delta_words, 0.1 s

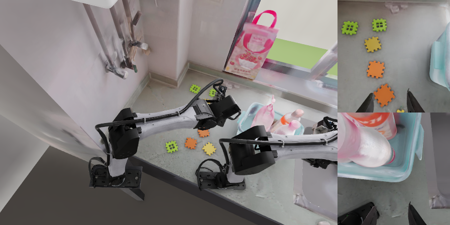R 458 666 222, 8 93 37, 86 12 -49, 37. L 188 697 404, 32 74 59, 91 -5 -42, 38. Camera 874, -1 87 50, 100 1 0

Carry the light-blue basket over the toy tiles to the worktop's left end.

R right 35 down 6 near 2 tipaway 1 cw 2 tipright 1 close 1 L right 50 down 1 near 1 tipnear 1 cw 4 tipright 1 close 1
